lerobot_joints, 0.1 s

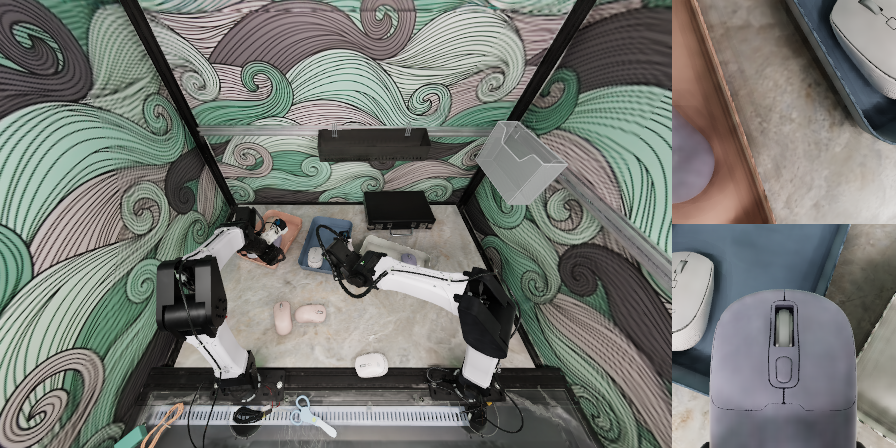R joints 55 110 82 -33 25 37, 328 27 126, 61 10 -79, 17 -99 0, 56. L joints 6 104 73 -41 21 43, 395 283 99, 33 -33 -89, -66 -75 3, 77. Camera -60 56 796, 65 0 -76, 0 -100 0
{"right_j1.pos": 55.2, "right_j2.pos": 110.2, "right_j3.pos": 81.5, "right_j4.pos": -32.6, "right_j5.pos": 25.2, "right_j6.pos": 37.2, "right_grip.pos": 57, "left_j1.pos": 5.7, "left_j2.pos": 103.6, "left_j3.pos": 72.5, "left_j4.pos": -41.3, "left_j5.pos": 20.6, "left_j6.pos": 42.7, "left_grip.pos": 79}

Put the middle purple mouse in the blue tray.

{"right_j1.pos": 53.5, "right_j2.pos": 116.6, "right_j3.pos": 90.3, "right_j4.pos": -36.7, "right_j5.pos": 26.7, "right_j6.pos": 39.9, "right_grip.pos": 52, "left_j1.pos": 4.6, "left_j2.pos": 96.7, "left_j3.pos": 65.6, "left_j4.pos": -43.2, "left_j5.pos": 24.7, "left_j6.pos": 53.7, "left_grip.pos": 80}
